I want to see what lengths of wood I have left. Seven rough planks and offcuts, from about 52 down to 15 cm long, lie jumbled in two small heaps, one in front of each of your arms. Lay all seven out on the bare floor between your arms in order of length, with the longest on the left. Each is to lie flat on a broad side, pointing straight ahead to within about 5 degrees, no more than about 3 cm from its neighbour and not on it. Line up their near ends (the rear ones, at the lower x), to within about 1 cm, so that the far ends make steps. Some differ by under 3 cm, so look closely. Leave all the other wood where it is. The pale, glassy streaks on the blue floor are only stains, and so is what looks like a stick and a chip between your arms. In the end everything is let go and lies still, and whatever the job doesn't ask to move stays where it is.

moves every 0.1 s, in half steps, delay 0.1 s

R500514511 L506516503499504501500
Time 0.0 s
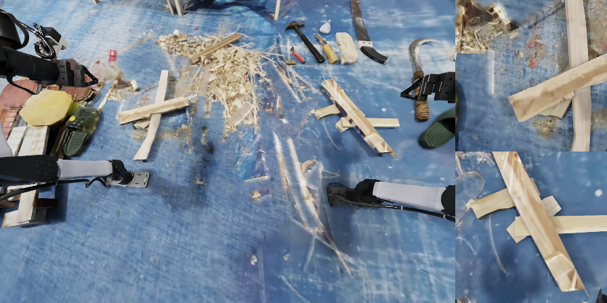C572 R641600327504586550599502488092 L371600349505586551599501490092

R500528520499498499500 L513532507496506504500
R500548534489492494500 L517540508494516511500
R500560542480486492500 L518538507493524516500
R500552540482486490500 L511528506496522516500
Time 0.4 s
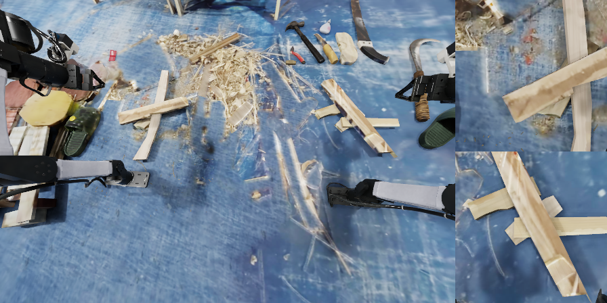C572 R641605330504588548599501490092 L374606350506588547599502485092

R501556541480482489500 L511528508493526518500
R501554544480478486500 L511534511492530520500
R500548540482480487500 L511532511490528518500
R501550544480478486500 L510534510490530518500
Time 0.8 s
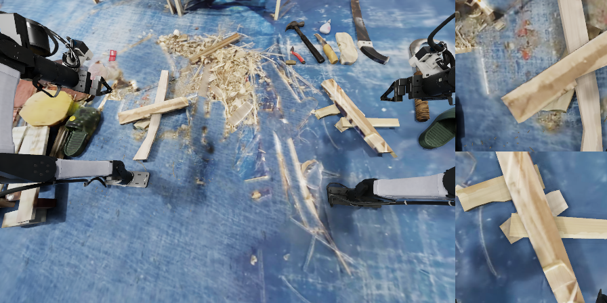C572 R641615336503593537600498497092 L376611350505590542596507475092

R503548548482476487500 L511536511489534520500
R503536548486478489500 L511530511492532517500
R503538551486476489500 L513534513489534517500
R501538555483472489500 L514536511489536517500
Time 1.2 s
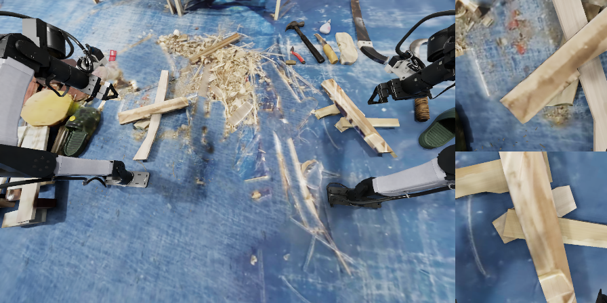C572 R641628342503598521600495508092 L378617352503594535590512459092

R500532548487476490500 L511532511490532516500
R501542547483474492500 L513538510489536514500
R501544549480472492500 L516540513487540516500
R500528542487478493500 L513532510490532513500
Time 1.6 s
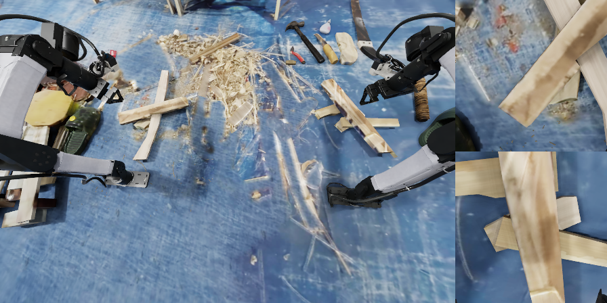C572 R641636348504599511598494518092 L380621353502596528583514446092

R499538538489478494500 L514536511490536513500
R500538537489478494500 L514538511487540513500
R501546535493482496500 L518548513483546514500
R499556527493486496500 L520554514480550514500
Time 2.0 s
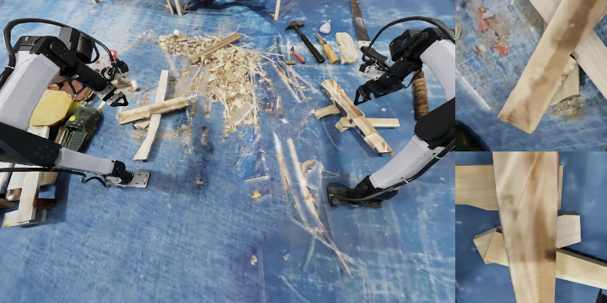C572 R641644354505600503596495528092 L382627355501598521572514432092

R500548517497490497500 L520552511482550513500
R497546506497492497500 L518550510483548511500
R497540500496494499500 L517546511486546508500
R497530500496494499500 L516544510487542507500
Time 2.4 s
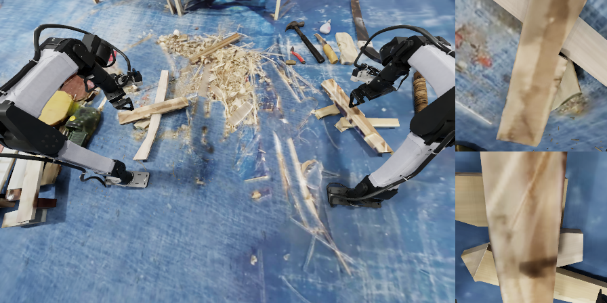C572 R641653357505600500595495532092 L386637357498600509552508415092

R497518503 L514544508489536506500
R497514503 L513542507490530504500
R497512503 L513538507492524503500
R497510503 L508534506496516501500
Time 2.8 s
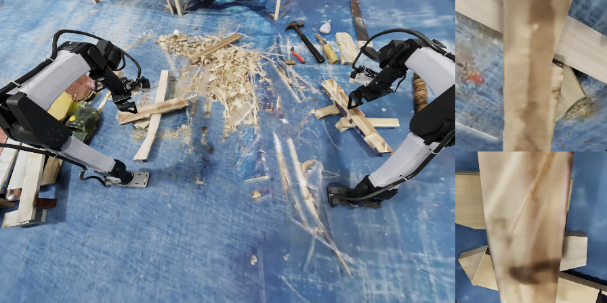C572 R641654357505600500594495533092 L388643359497600504539505408092

R497510503 L507528504499512501500
R497510503 L504524501499508501500
R497508503 L504522501499506501500
R496506501 L504520501499506501500
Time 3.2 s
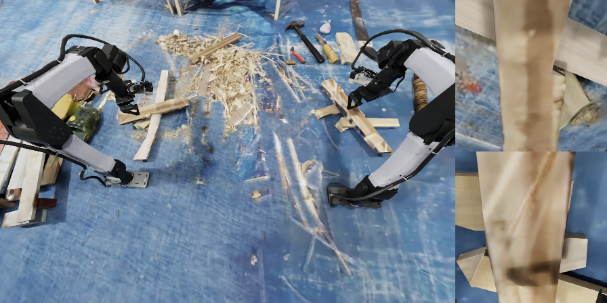C572 R641655357506600500594495534092 L388647359496600503534504406092

L504520501497506500500
L503522503
L503518503
L504512501
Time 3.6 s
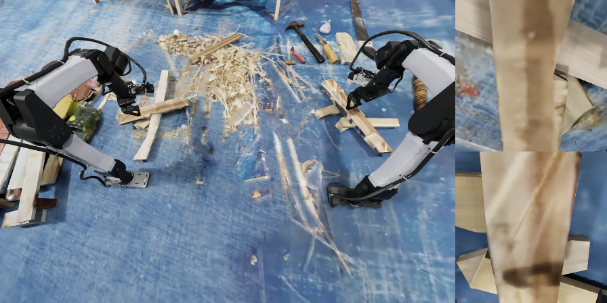C572 R641656357506600499594495535092 L388649359496600502534503406092

L503508503
L503506503
L503506503
L503506503
L504506501
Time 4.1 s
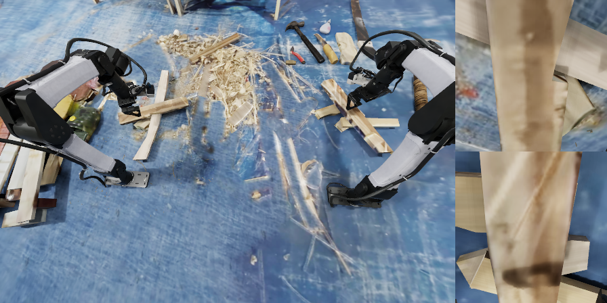C572 R641656357506600499594495535092 L388650359496600502533503406092

L503504500
hold
hold
hold
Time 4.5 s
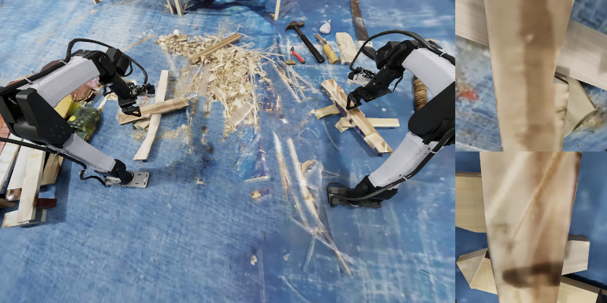C572 R641656357506600499594495535092 L389651360496600502532503405092

hold
R500512492499500501500 L503514492499500501500
R500526483496500501500 L503528486496500501500
R500540477494500503500 L500544483494500503500
R503544483 L496550487
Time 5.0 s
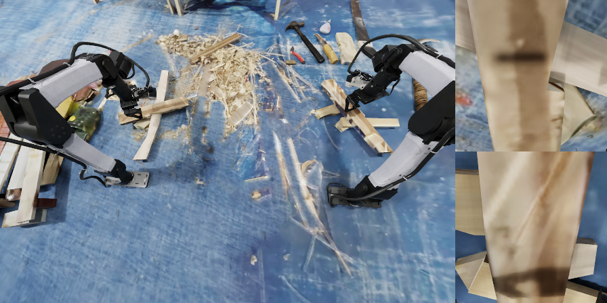C572 R641658356506600498594495535092 L389653358496600501531502405092

R503538494 L494548494
R504532501503500503500 L494542503500496503500
R507520510506500500500 L496526513504498501500
R508516508504500501500 L496514516507498501500
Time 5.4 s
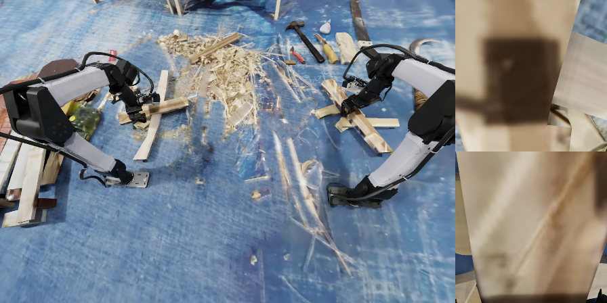C572 R640666356506600499593495535092 L389662358496600500531502405092

R507508504 L496504510504498501500
R506504500 L493502504
R506502497 L493500501
R506502497 L493500501
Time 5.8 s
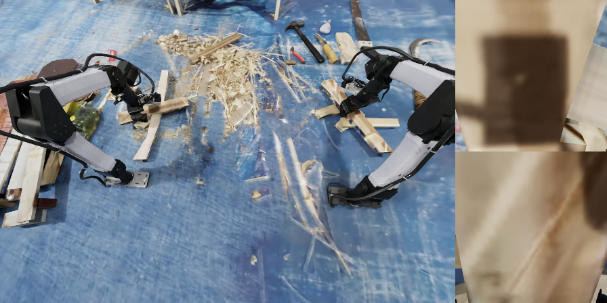C572 R641668357506600500593494536092 L390664360496600502531504405092

R506502497 L493500501
R506502497 L493500501
L494500500
L496500501
R501502499501502501460 L497500500501498501460
R501500499501502501460 L499500501501498501460
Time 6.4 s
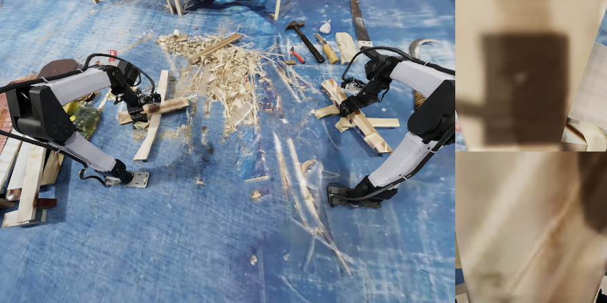C572 R641668357506600500593494536082 L389664360495600503531504405081

R501498499500502500460 L500500500501498501460
R500498497499502501460 L499500499500498500460
R499498499499502501460 L499500499500498500460
R500498500501500501460 L499500499500498500460
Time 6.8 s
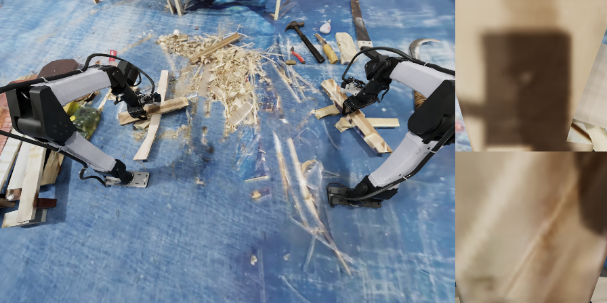C572 R641668357506600501593494536065 L389664360495600503531504405063

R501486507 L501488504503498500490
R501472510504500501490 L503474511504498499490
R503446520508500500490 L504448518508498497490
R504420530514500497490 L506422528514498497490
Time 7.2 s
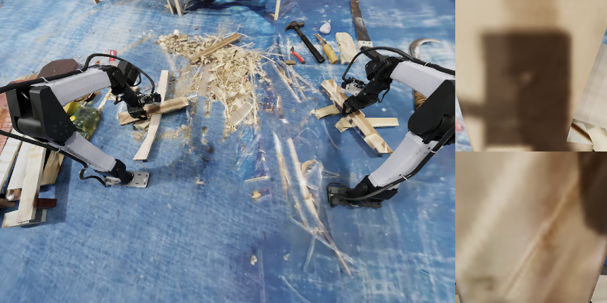C572 R641668356505600499593495536065 L389663359495600502531504405063

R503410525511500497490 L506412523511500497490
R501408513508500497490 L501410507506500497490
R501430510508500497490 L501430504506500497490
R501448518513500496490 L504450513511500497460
